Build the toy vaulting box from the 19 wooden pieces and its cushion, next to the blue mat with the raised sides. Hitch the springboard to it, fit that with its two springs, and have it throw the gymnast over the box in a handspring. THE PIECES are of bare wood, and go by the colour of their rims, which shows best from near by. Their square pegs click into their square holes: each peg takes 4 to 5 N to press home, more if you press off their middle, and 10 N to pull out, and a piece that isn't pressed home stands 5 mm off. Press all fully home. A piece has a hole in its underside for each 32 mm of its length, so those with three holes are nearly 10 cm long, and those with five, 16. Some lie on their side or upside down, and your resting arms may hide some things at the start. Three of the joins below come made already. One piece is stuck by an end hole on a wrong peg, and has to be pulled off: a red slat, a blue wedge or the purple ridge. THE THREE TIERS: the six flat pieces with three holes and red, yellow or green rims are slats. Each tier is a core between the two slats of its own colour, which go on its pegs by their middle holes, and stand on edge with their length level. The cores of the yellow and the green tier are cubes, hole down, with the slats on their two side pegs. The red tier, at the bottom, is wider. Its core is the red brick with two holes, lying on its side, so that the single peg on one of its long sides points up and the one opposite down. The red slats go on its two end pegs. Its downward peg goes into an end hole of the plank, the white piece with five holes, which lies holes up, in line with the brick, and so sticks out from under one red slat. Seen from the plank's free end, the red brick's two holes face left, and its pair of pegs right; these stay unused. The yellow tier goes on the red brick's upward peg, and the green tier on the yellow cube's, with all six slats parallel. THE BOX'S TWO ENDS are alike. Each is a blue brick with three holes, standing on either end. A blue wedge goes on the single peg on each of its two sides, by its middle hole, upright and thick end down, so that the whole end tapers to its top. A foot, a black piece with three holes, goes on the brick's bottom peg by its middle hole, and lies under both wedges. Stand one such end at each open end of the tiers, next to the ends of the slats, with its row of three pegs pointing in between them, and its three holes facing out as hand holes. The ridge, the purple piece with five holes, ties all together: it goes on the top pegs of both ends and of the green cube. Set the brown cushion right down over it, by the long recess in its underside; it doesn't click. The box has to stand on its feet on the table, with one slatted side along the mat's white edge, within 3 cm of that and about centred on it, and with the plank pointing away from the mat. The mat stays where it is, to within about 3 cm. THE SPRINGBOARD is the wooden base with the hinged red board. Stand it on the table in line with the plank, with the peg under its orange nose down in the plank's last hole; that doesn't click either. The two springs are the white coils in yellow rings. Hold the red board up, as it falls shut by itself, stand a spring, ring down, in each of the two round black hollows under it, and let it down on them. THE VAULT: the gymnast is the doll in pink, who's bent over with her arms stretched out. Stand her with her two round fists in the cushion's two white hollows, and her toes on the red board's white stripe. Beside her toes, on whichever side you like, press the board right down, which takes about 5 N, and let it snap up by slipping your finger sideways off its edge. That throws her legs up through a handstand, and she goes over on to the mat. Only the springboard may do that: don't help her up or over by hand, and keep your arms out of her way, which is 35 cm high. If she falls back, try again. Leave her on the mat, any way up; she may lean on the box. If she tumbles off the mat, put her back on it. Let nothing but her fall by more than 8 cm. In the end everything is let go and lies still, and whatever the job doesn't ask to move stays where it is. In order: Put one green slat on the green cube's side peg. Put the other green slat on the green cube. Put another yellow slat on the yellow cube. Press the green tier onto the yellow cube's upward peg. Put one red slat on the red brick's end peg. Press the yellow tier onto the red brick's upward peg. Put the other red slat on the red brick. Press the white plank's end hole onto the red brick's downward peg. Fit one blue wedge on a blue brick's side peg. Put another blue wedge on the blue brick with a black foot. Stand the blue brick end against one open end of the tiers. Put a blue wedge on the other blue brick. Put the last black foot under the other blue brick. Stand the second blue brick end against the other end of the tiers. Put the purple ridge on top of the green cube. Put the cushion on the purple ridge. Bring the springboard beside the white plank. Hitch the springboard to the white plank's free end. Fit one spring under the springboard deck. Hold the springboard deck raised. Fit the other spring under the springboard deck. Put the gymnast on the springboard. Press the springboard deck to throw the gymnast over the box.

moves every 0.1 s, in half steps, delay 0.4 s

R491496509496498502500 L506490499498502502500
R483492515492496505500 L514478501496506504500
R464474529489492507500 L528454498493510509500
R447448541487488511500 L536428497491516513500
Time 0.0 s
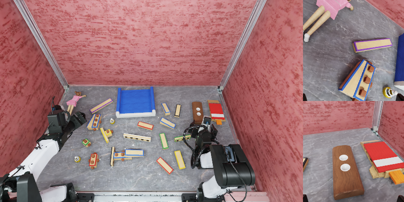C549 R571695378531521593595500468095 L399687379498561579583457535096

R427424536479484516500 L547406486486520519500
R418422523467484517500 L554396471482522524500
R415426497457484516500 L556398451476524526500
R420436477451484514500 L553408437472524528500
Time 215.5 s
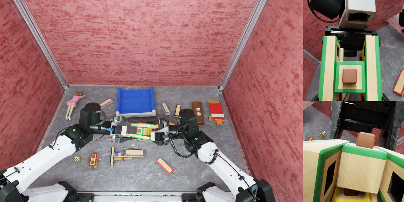C549 R495660344404522518500437577063 L484651343597523503490551414062

R492458501515498509490 L508546475487504507490
R492454503517498509490 L506550475483504510490
R492450505519498510490 L506554475479504512490
R492444505521500510490 L504558476477504514490
R492452503519498508490 L506550475487498513490
R492460499515496509490 L508542477499492510490
R492462497515496509490 L508544479503488512490
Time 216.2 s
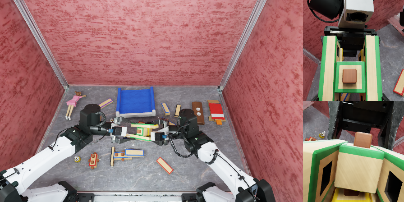C549 R495660344404522518500437577063 L484651342597523504491552415062

R492464495513494507490 L509544485505486512490
R492466495513496507490 L505540492507484511490
R493466493511496507490 L503542494509484511490
R491462485511490509490 L499548514505482514490
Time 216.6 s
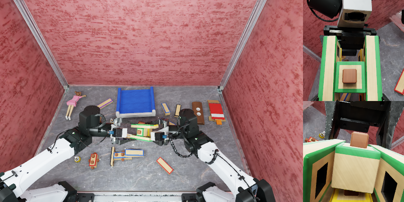C549 R495660343404522517499437577063 L484652341597524509494555416062

R488458477513486509490 L493556533499480516490
R485446465517480515490 L489572535486476521490
R482434457519474516490 L485584535478472526490
R480426450522470518490 L483594536474470530490
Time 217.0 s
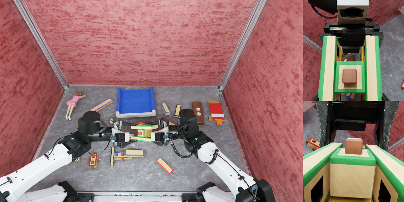C549 R494660343404522517499437577063 L485652341595524519500561421062

R480426452522472518490 L481592542478478528490
R480426452522472518490 L482588546484486523490
R480426452522472518490 L483586536490482527490
R480426452522472518490 L482586530497474532490
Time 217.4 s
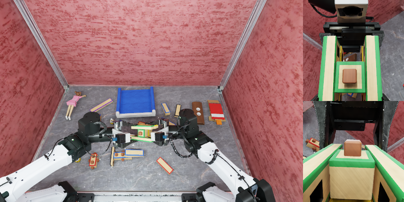C549 R494660343404522517499437577063 L485652341595525519500561421062

R479426448522470520490 L480586526497472532490
R479426448522470520490 L481596532488470523490
R479428448520470518490 L483606534479474514490
R481430447520470518490 L483602534477476518490
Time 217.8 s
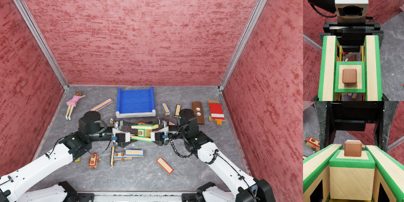C549 R495660344404522518500436577063 L485652342595524518499561421062

R482430449520470518490 L483588532476480526490
R484430451520472518490 L483584532476480530490
R484430453520472518490 L483584532476480530490
R482430451522472518490 L482584530478478528490
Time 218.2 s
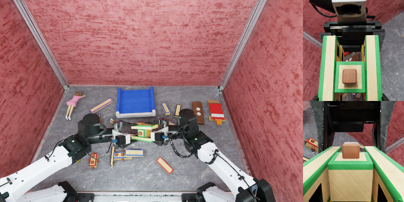C549 R494660343404521517499436577063 L485653341595521521503564424062

R482430451522472518490 L482586530478478526490
R482430451522472518490 L482586530478478526490
R482430451522472518490 L482586530478478526490
R482430451522472518490 L482584530480478526490
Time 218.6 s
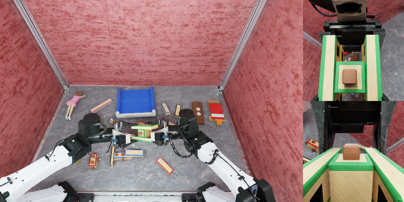C549 R494660343404521517500437577063 L485653341595523521502563423062

R484430451522472518490 L482586530480478526490
R485440461519476514490 L484570527482482522490
R487452469515482511490 L488556523485486517490
R492462477513486509490 L492544519489488513490
R495472486508492505490 L495532514491492509490
R497480490506494503527 L497526512493494507490
R500488496504498502527 L501516508494496504490
R502494502502502500524 L502508504498500502490
R505502510500506496500 L504484498504502496490
R505504510500506496500 L504478498507502493490
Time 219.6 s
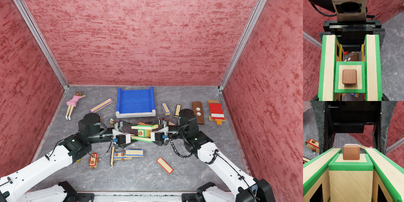C549 R494660343404521517500437577065 L485653342595523521501563423062

R505502508500506496500 L504478498507502493490
R510502505500506496500 L502478498507502493490
R518500504500506496500 L502478500507502493490
R530498501500504496500 L504478498507502493490
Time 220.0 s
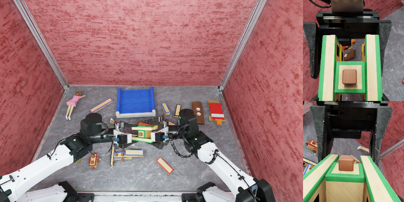C549 R494659343403521516499436577088 L485656342594527521500561421062

R540492497 L504478498507502493490
R549486488 L502482504504502498490
R557482481 L501486512500500500490
R562464479500498496500 L502494520494500504490
R566446474498498496500 L501498530491500507490
R554444473 L500500526491500507490
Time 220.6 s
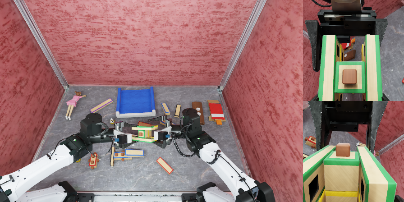C549 R499659344404522519501437577088 L485656342594527521500561420062

R533436467490498497500 L500510528485500511490
R515434463480500496500 L503516530479500514490
R505436467478502496500 L503512530479500512490
R505454467477506494500 L505518534475500514490
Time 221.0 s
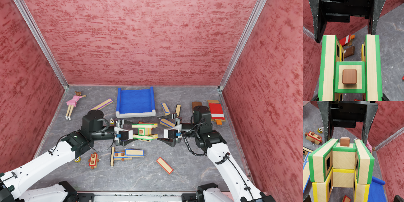C549 R510652345405522523503435576088 L485657347592532522500556417062

R503480470471510492500 L507524534469500517490
R506500473471512492500 L520530540464500519490
R504504480475512492500 L526536540462498519490
R505504486481510494500 L539544533460498520490
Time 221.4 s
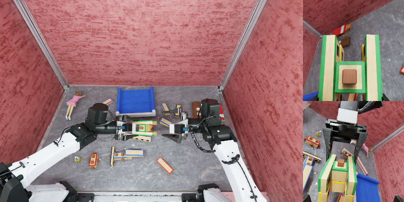C549 R512641342405523522502437577088 L485661352588543520498546411062

R503502492488508495500 L549550528460496522490
R503498494492508495500 L542538517469496517490
R503496494494506497500 L549538508475494516490
R503496492496506496500 L555538505477494516490
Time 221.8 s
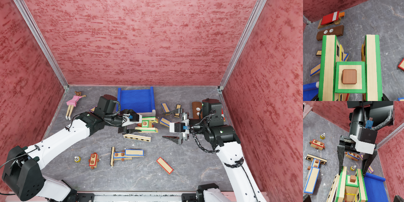C549 R512641339406527523504445583088 L489667361583555512495529404062

R503496492496504496500 L563538511479492516490
R503496494496504496500 L567548510481492516490
R503498494496504496500 L563556507483490517490
R503498494496504496500 L561554505485490517490
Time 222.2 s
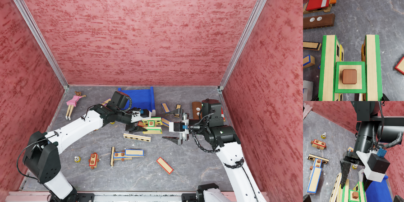C549 R512642339407528523505447584088 L497674363577564505494514401062

R503498494496504496500 L558558503487492515490
R503498494496504496500 L550556502489492513490
R503498494496504496500 L542554500491492513490
R501496494496504496500 L534544501493492511490
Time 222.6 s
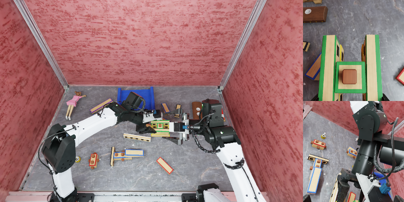C549 R512641339407528523505446584088 L508683364571570500495505400062

R502496496 L528534502495494506490
R502496498 L520526502496494504490
R500500498 L516524505
L516520505
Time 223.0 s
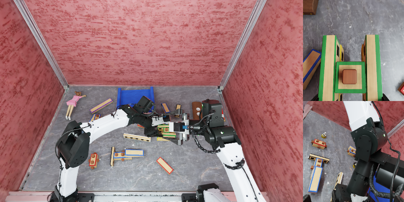C549 R512641339407529524506448585088 L515692364566575498497500400062

L518518504
L518514504
L516516503502498500490
L512520503
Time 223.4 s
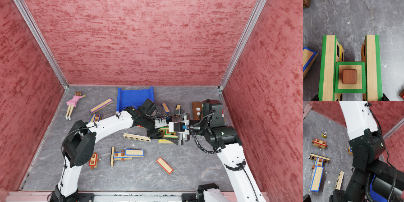C549 R512641338408530524506448585088 L516696363564577497499497400062

L510522501
L508518501
L508516501
L506516499
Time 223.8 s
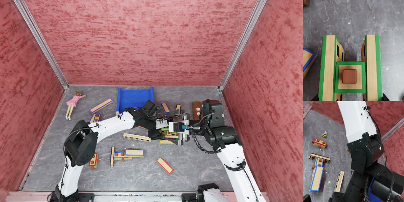C549 R512641338408530525506448585088 L518698363564577498499498400062

L504518498
L504518498
L504518498
L504518498
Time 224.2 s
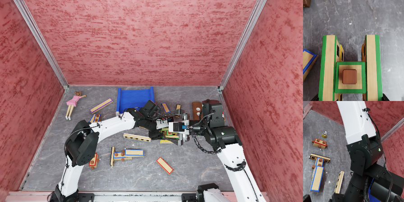C549 R512641338408530525506448585088 L518698364564577499500498400062

L504518498
L504518498
L504516498
L504516498
L504516498
L502512498
L502512498
L502512498
L502512498
L502512496
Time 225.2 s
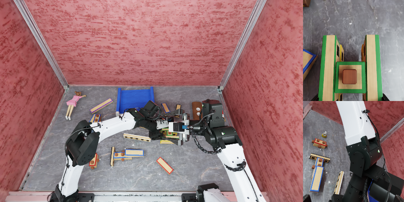C549 R512641338408530525506448585088 L519699364564577499500498400062

L502512496
L500510496
L500508498
L500508500
L500506500
L500506500
L500506500
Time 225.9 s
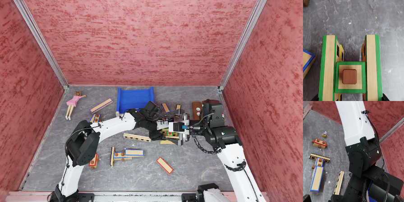C549 R512641338408530525506448585088 L519699364564577499500498400062

L500506500
L500516500
L500524500500500504490
L500530500
L500528500
L502524500502502504490
L502514500
L502514502
L502514502
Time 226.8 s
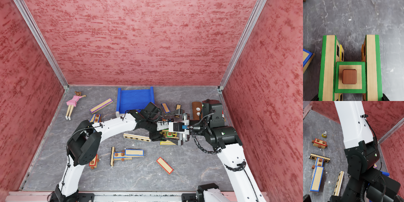C549 R512641338408530525506448585088 L519703364563578498500498400062

L502512502504502502490
L500512500
L500510498
L500510498
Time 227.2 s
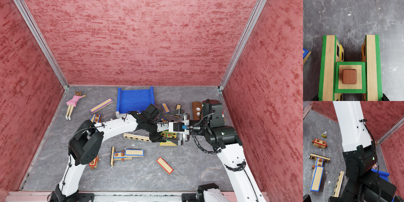C549 R512641338408530525506448585088 L519705364562578499500498400062

L500510498
L500510498
L500510498
L498510496
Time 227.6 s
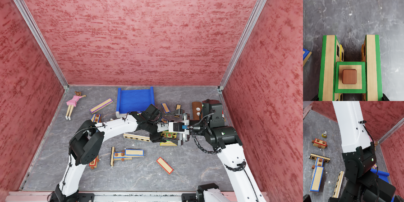C549 R512641338408530525506448585088 L519706364562578499501499400062

L498510496
L498510496
L498510496
L498510496
L498510496
L498510496
L498510496
L498510496
L498508496
L498508496
L496508496
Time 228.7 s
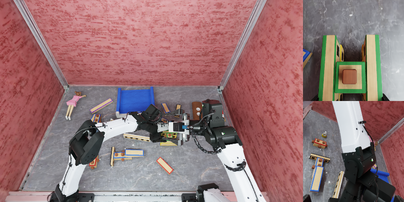C549 R512641338408530525506448585088 L519706364562578500500500400062

L496508496
L496508496
L496510496
L496510496
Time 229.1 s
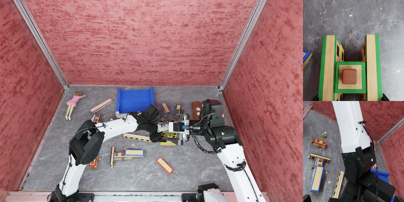C549 R512641338408530525506448585088 L519706364562578500499500400062

L496508496
L496508496
L496508496
L496508496
L496508496
L496508496
L496508496
L498508496
L496508496
L498508496
L496508496498500504528
L496508496498500504528
L498508496498500502524
hold
L498490504
L499486506
L495478506
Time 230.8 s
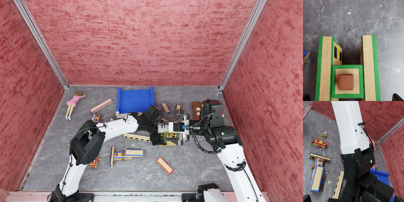C549 R512641338408530525506448585088 L519708363561579499499500400088

L491472507
L480460506
L474448504
L460428505
L454404506501498494500
L442386501501490494500
